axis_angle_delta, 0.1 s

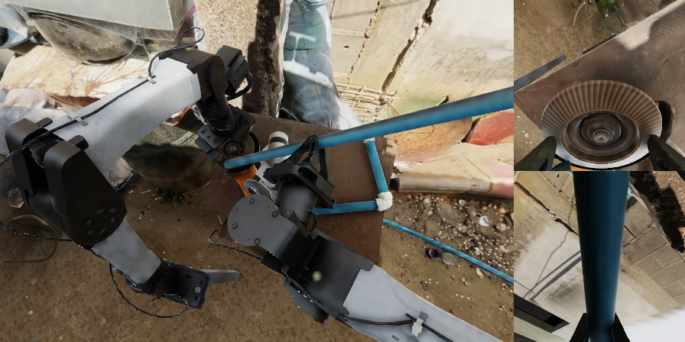R 291 21 269, 99 -13 -6, 13 65 75, 20. L 345 223 108, -1 0 -100, 87 -50 0, 87. Camera 94 23 615, 35 21 -91, 25 -96 -13

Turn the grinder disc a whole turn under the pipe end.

right position: 0.6 0.0 0.6; rotation: 0.37 0.06 0.93 0.6; gripper: 0.0
left position: -0.4 0.5 -1.2; rotation: 0.37 0.91 0.20 2.5; gripper: 8.6
